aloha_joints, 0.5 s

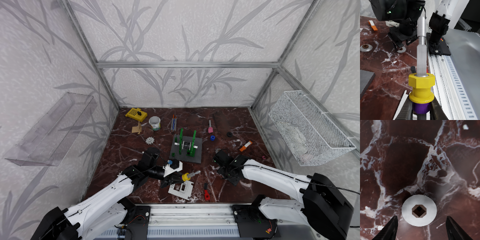R joints 40 77 37 -48 14 81, 176 -213 36, 18 -18 -97, -68 -74 1, 64. L joints -33 59 25 -7 56 24, 126 50 156, -13 -92 -38, -98 5 20, 22. Camera -51 61 800, 64 -1 -77, -1 -100 0
[-0.583, 1.037, 0.441, -0.129, 0.984, 0.412, 0.23, 0.692, 1.350, 0.638, -0.839, 0.248, 1.422, 0.69]

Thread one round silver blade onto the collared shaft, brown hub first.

[-0.583, 1.036, 0.441, -0.129, 0.984, 0.412, 0.12, 0.658, 1.408, 0.596, -0.721, 0.244, 1.370, 0.68]
